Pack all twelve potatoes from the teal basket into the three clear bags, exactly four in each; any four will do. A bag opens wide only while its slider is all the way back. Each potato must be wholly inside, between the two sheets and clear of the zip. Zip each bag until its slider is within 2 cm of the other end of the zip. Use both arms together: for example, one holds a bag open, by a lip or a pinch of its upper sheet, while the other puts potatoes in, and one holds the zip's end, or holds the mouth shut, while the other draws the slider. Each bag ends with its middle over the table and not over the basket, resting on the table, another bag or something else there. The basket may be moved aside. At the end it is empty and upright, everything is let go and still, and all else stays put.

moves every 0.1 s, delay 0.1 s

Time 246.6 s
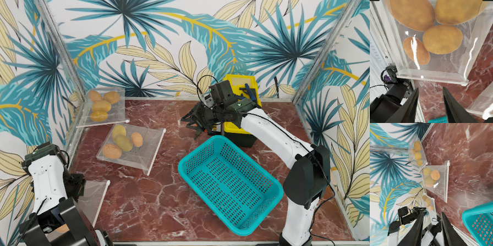C551 R504662380425561526557580479029 L415691313503599490508510599043

L497498506505502502500
L498498505505501502500
L498498504504500502500
L498498502502500502500
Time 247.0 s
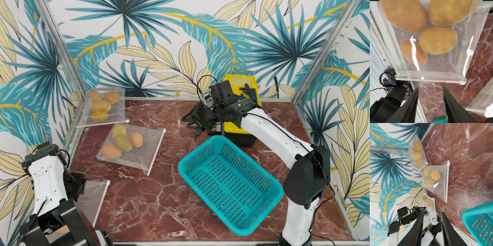C551 R504662380425561526557580479029 L415691314501600493511507599043

L498499501
hold
hold
hold
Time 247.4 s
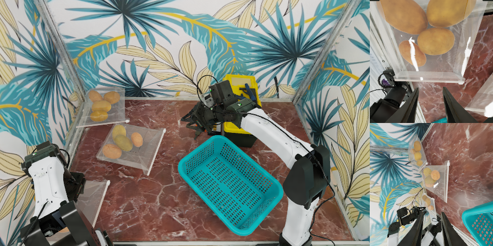C551 R504662380425561526557580479029 L415691315501600495511505599043

L500509499
L500517499
L500517499
L498515501
L497513503
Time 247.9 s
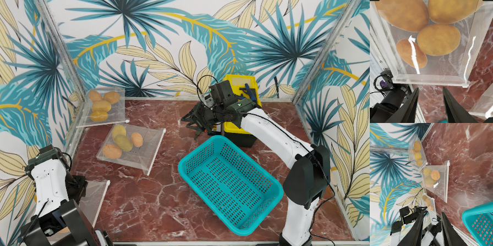C551 R504662380425561526557580479029 L415695314501600494511506599043

L498514501
L498512501
L498511501
L498510501
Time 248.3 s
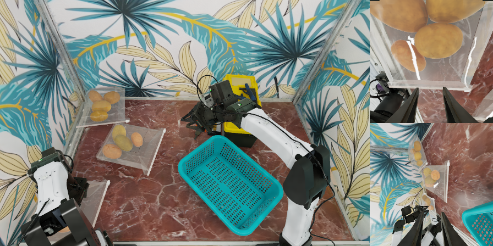C551 R504662380425561526557580479029 L415698314500600495511505599043

L499512500
L499512500
L499510500
L499507500
